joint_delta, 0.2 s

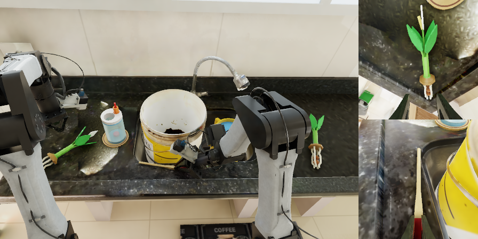R joints 13 120 42 16 -46 -52, 315 -32 15, 16 78 -61, 98 -21 -1, 10. L joints 19 122 104 -69 -2 72, 400 370 146, 4 6 -100, -80 -60 -6, 37. Camera -120 6 702, 70 -6 -71, -4 -100 4

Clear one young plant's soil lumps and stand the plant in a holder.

R500500500500501500490 L525507462531548476501
